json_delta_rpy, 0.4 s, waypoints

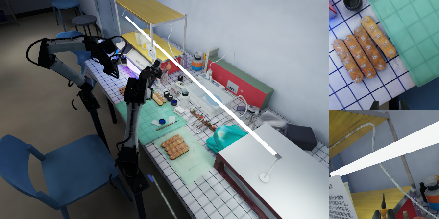R 447 143 229, 81 46 37, 58 -73 -35, 7. L 195 236 170, 35 -21 -91, -51 -86 0, 19. Camera -133 -806 907, 39 60 -70, 84 -55 -1

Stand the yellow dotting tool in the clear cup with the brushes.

{"right": {"position": {"x": 24.7, "y": 19.5, "z": -17.2}, "rotation": {"roll": -2.4, "pitch": 1.8, "yaw": 0.0}, "grip": 0.00}, "left": {"rotation": {"roll": 0.0, "pitch": -0.1, "yaw": 0.0}, "grip": 0.21}}
